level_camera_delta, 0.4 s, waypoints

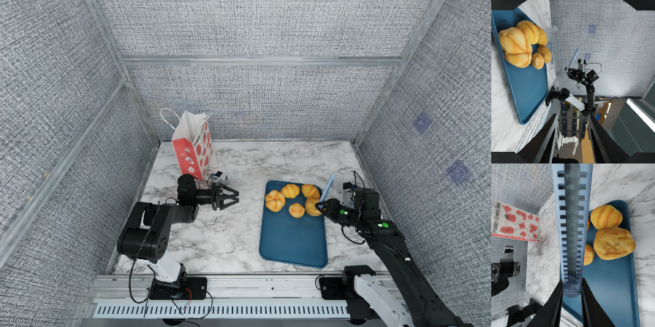R 279 718 377, -47 63 62, 73 67 -13, 24. L -40 691 404, 100 0 -3, 0 -100 3, 46. Camera 876, 0 77 63, 100 0 0

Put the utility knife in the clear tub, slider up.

R612538481452486439476 L500496501502500500501
